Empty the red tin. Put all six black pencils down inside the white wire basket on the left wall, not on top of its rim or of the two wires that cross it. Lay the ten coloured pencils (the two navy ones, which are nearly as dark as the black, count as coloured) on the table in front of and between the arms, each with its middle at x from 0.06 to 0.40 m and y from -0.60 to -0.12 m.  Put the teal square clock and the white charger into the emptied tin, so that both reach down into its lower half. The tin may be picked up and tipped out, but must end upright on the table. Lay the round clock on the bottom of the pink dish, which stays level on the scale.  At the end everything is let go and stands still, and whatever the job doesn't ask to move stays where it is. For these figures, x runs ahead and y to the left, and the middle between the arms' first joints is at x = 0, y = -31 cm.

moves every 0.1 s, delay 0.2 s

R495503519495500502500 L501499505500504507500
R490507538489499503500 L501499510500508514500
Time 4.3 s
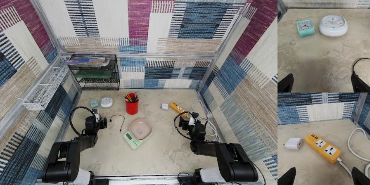C548 R589697363505528596600504494091 L427706364491552585600504508092

R481509562482499505493 L502497516500512522492
R474512572477500506493 L502491523502516528492
R470519566471501505492 L503484528504518531490
R469528555467502504495 L504482530505519533494
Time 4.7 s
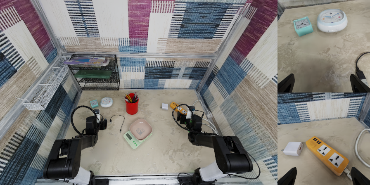C548 R584696381502537593600507496085 L427709365491554583598518499085

R468533540464504503493 L504483530505520534492
R466534530463504501495 L503484529504520535495
R465532516462504499493 L503484529504520535492
R466529507463505497495 L504483529505520535495
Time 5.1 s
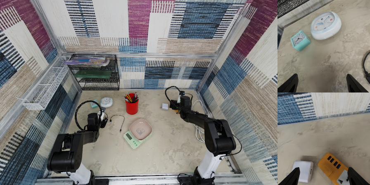C548 R572699403499560580599510494077 L428708372492552585586546480075

R472526493465505496494 L505483529505520535492
R477524484467505494500 L505484528504520535495
R486523477472505494500 L505484528504521535492
R492519476477504494500 L505484528504521535495
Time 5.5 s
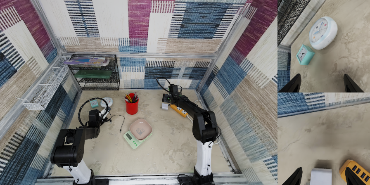C548 R560702410500579561599507490069 L428706378492550586562570465066

R499516478483503495500 L506487526503520533493
R502511484489503495500 L507489524503520531495
R503507490493502496500 L508491521502518526495
R501505494496502497500 L508492519502516523500
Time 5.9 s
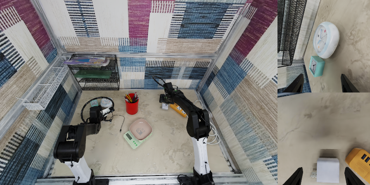C548 R557706405504589546599502487069 L428704386493547588526586456056

R500504497497501498500 L507492515502513518500
R499503498 L507494513501511514500
R499502499 L507495509501508509500
L506496508501506505500
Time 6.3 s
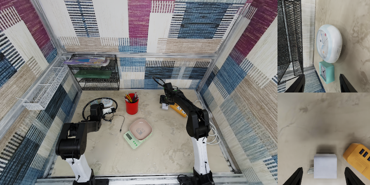C548 R558706404506590544599500487069 L429703389494545589507589455055

L506497506501505502500
L506497505501504501500
L506496506501503500500
L505496506501503499500
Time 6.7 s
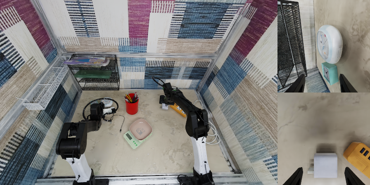C548 R558707404507590543599499486069 L429703390495545589501589455055

L505496505
L504498502
L502500500
hold
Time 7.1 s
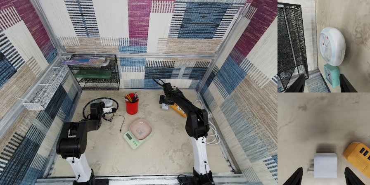C548 R558707404507590543599499486069 L430702391497544590501590456055

hold
hold
hold
L502514508
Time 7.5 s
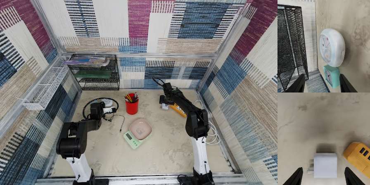C548 R558707404507590543599499486069 L430702391498545589501589455055

L503527515
L504533518
L502527517
L499511516505498501500
L497503516506498501500
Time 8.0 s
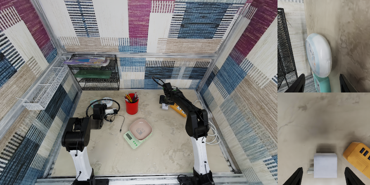C548 R558707404507590543599499486069 L432715395499549587500587451055

L497505512504498500500
L496507510502498500500
L496507508
L496507508
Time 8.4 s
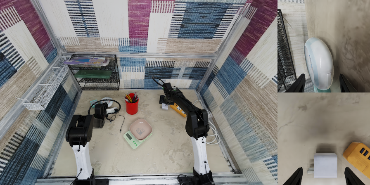C548 R558707404507590543599499486069 L432715400499544590500590456054

L496508507
L496508507
L496511506498498500500
L496513505498498500500
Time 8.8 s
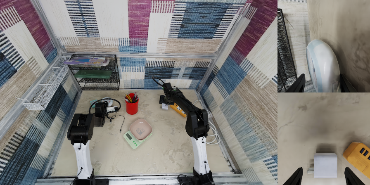C548 R558707404507590543599499486069 L432715403499543590500590457054

L496513502497498500500
L496513499497498500500
L496513496496498500494
L496513495496498500494
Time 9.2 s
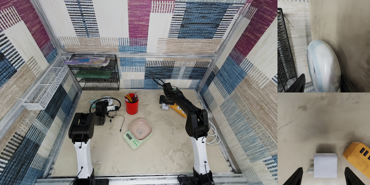C548 R558707404507590543599499486069 L432715406499542591500591458053

L496512496496498500488
L496510496497498500488
L496509497498498500488
L497507497498498500488
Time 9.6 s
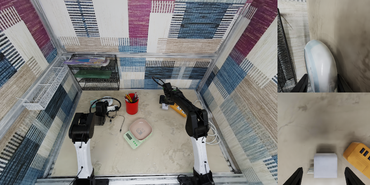C548 R558707404507590543599499486069 L432716405499543590500590457043

L497507497498498500494
L498507497498498500494
L498492497498499500494
L498477497498499500504
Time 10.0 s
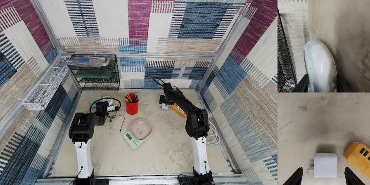C548 R558707404507590543599499486069 L432716405499543590500590457043

L499466497
L500456497
L501452500
L501449504504500500500
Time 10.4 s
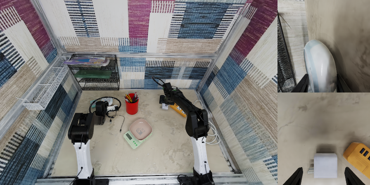C548 R558707404507590543599499486069 L432715403497548588500588452043

L501451507507500500500
L501452509509500500500
L501453510511500499500
L501453510512500499500
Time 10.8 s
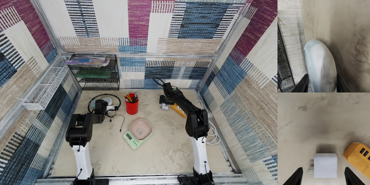C548 R558707404507590543599499486069 L431714402497554584500584446043

L500453510512500499500
L500453510512501500500
L501455511512501500500
L502462510511501500500
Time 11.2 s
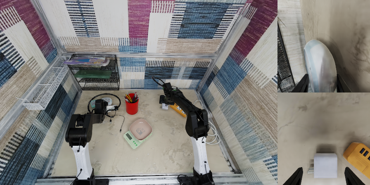C548 R558707404507590543599499486069 L431711402497552585501585448043

L502474508508501500500
L501487505505501500500
L501497502
hold
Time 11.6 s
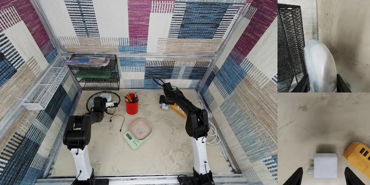C548 R558707404507590543599499486069 L431703404497546589501589454043

hold
hold
L501502500
L501503500
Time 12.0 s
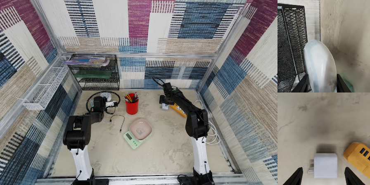C548 R558707404507590543599499486069 L431702405497544590501590456043

L500503499
L500503499
L500503499
L500503499
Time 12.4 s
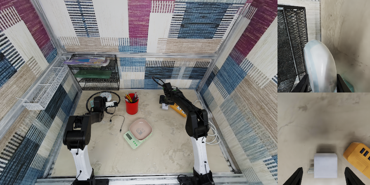C548 R558707404507590543599499486069 L432702405497544590501590456043

L500503499
L500503499
L500503499
L500503500
L500503500
R502512499 L509495483497500500500
R504524498501501500500 L519487467495501500500
R504532499 L531476445493502500500
R503533500 L538465434492502500500
R502522506 L539462429491501500500
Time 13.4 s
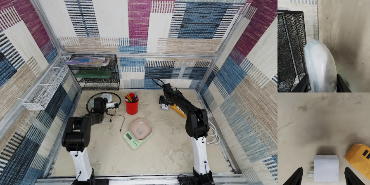C548 R558712403507590542599499486069 L437700397500547588498588453043

R502519506 L535470427489499500500
R503516502 L533483425485498501500
R504513498 L532494422482497502500
R504510496498501499460 L538503425479497503500
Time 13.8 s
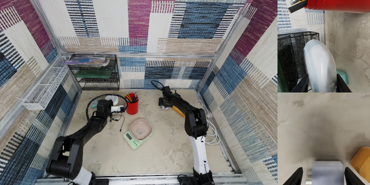C548 R557716406506589545599500486069 L454680377507546588495589454043

R504509496498501499460 L542509427478497504500
R504509495498500499460 L548516436478496505500
R504508495498500499460 L550514445480495505500
R504508495498500499460 L548513456483493505500
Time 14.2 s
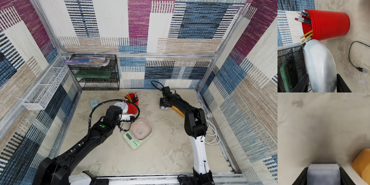C548 R557717406506589545599500486049 L478676353515561578489579440043

R504508495 L545518464484492506500
R504508495 L534522472486492507500
R504508495 L525521476488492507500
R504491495 L513515483492492506500
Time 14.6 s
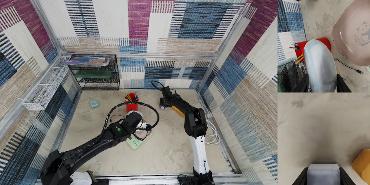C548 R557717406506589545599500486049 L498678342517570570486572432043

R504474494 L507510489494492506500
R514458480500502498490 L497507494496492506500
R523443468505502498490 L491506498498493506500
R534436452510504497490 L487506499499494506500
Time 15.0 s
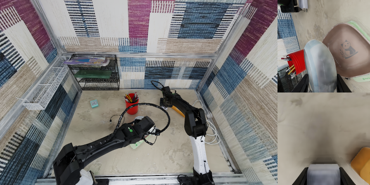C548 R558716405507590543599499486049 L506680338516574565487567427043

R541429448516504497490 L488506499499495507500
R543429452521505497490 L488506499499496506500
R543435454523505496490 L488506499499496506500
R543441454522505495490 L491505500499497506500
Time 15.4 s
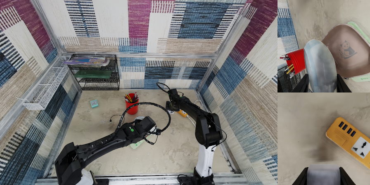C548 R571701382511587548598498481049 L505681337513575565488566426043

R542444453521504495490 L493504500499497504500
R543444452521504495490 L496502500500498503500
R543445450521504495490
R543448448520504494490
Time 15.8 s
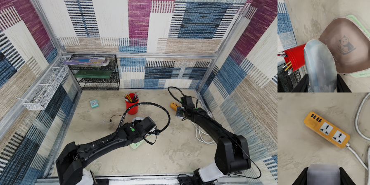C548 R583689366515579559597499477049 L503682337508576565488565425043

R542450447518504494490
R537456450516503494490 L502499500
R531463452513501495490
R523474458509499496490
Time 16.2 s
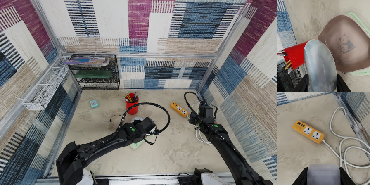C548 R600672347524563573595500468049 L503682337508576565487565425043

R517481464506498497490
R510486473504497498490
R505490479503496498490
R499494487502495499490
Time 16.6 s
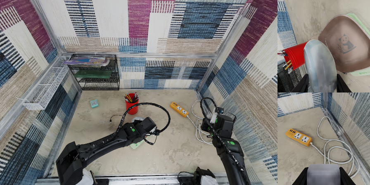C548 R608666336529557577593500464049 L503682337508576565487565425043

R496496493502495499490
R494497497502496499490
R495497498502497499490
R496495498502498499490
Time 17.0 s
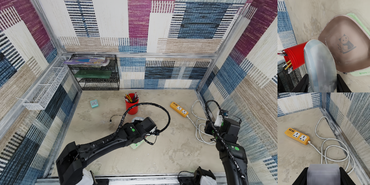C548 R608666334528557577594500467049 L503682337508576565487565425043

R496494498503498499490
R497494498503498499490
R498496499
hold
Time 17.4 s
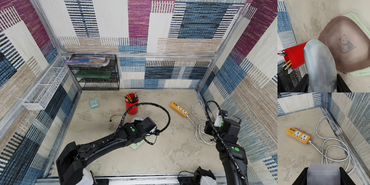C548 R608665334527556579595500468049 L503682337508576565487565425043

hold
hold
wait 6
L505511497
L509522493
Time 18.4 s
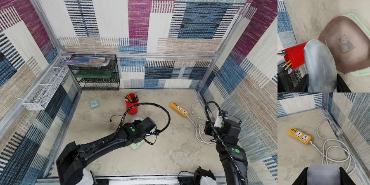C548 R607665334526555579595500468049 L503682337508576565487565425043

L507534494
L501543495
L495540498
L496530500
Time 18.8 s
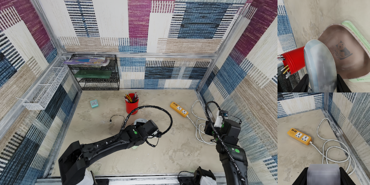C548 R607664334527555579595500468049 L506690335509576565486565425043

L497521502
L497517502
L496515501
L494512499
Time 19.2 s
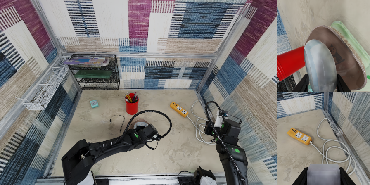C548 R607664334527555579595500468049 L507696335510575565487566426043

L493510499
L492509498
L491509498499500502516
L491510498499500502516
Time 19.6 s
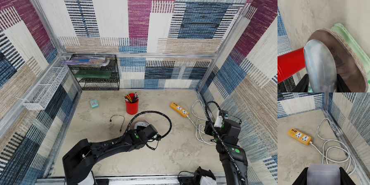C548 R607664334527555579595500468049 L507696336511575566488567426045

L492508498499500502511
L494503499
L497499500
L498499500
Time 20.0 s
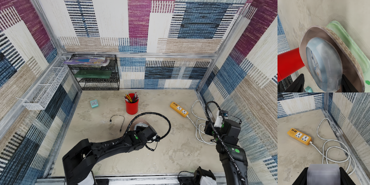C548 R607664334527555579595500468049 L506699335509575565487566426058

L498499500
L499498500
L498487492
L498475484
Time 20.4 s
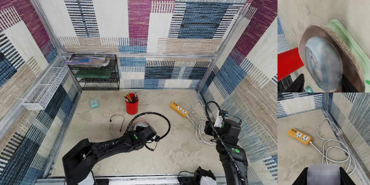C548 R607664334527555579595500468049 L505699335509575565487566426058

L499457480498498497500
L501444480496495494500
L508454503491489486494
L510474523486484481494
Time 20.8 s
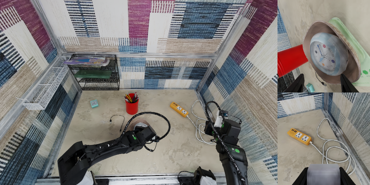C548 R607664334527555579595500468049 L506685332512574566492567426057

L509495539481482478490
L510508548478482477493
L512509549478484474491
L513503550480485470494
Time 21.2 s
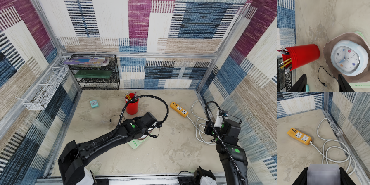C548 R607664334527555579595500468049 L507678346515577562520560422046

L510497553482486468490
L507496557482486466493
L502495558484487466491
L498496557485488467494
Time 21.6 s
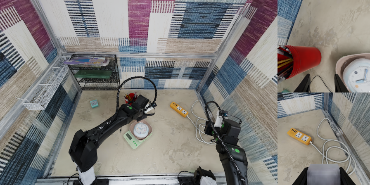C548 R607664334527555579595500468049 L504676370528578556554536423033

L497496547487491470493
L499495541489494473500
L503497528491497478500
L506498520493500482500
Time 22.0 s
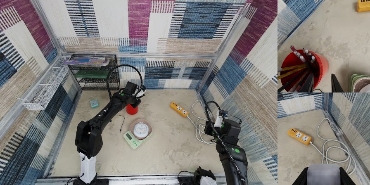C548 R607664334527555579595500468049 L497674386538575554570515431026

L511502508494502488500
L514503503496503491500
L515504501497503494500
L514505501497503495500
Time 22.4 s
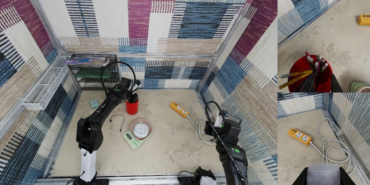C548 R607664334527555579595500468049 L496672391544572553574504433026

L513505501497503496500
L512505501497503496500
L510505500498503497500
L507504499498502498500
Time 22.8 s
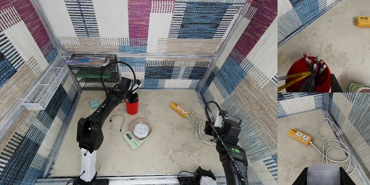C548 R607664334527555579595500468049 L497673391547572552573501432026

L504501499
hold
hold
hold
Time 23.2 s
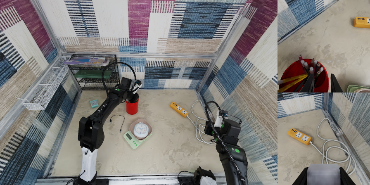C548 R607664334527555579595500468049 L498674391549572550572499431026

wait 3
L505508499
L510516497
L510522497
L506529497
L500527499
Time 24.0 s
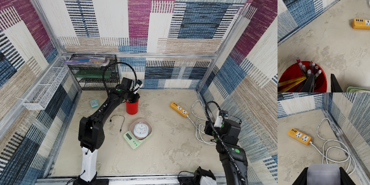C548 R607664334527555579595500468049 L501675390550571550571499430026

L496524502
L496521502501498501500
L496518502502498501500
L496512502502498501500
